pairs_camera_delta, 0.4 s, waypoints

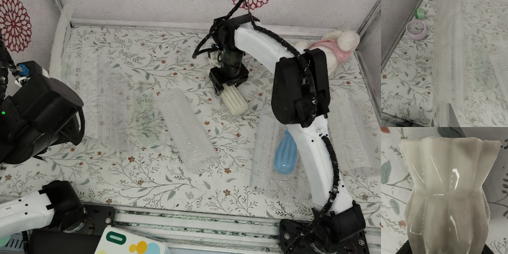R 117 -126 857, -1 50 87, 90 -37 22, 57. L -264 -14 537, -12 -20 97, 97 -21 7, 5. Camera 692, 0 -52 -85

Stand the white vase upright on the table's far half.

R: position x=-2 y=-51 z=-75 rotation rx=+14.4 ry=-5.5 rz=+3.5 grip=-41 | L: position x=+0 y=+0 z=+0 grip=-5
